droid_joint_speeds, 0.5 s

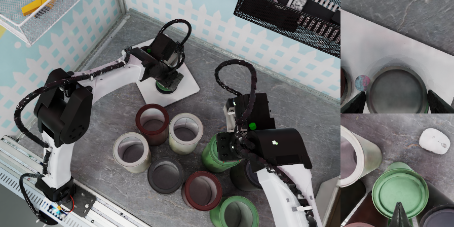R joints 34 108 106 -74 0 0, 339 -75 179, 20 14 -97, 56 -83 0, 0. L joints -10 124 95 -31 0 0, 521 212 48, 47 -8 -88, -18 -98 -1, 88. Camera 135 5 762, 33 17 -93, 48 -88 2

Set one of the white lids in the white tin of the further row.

[0.10, -0.52, -0.46, 0.05, 0.01, -0.01, 1.00, -0.10, -0.23, 0.39, -0.67, 0.01, 0.03, 0.16]
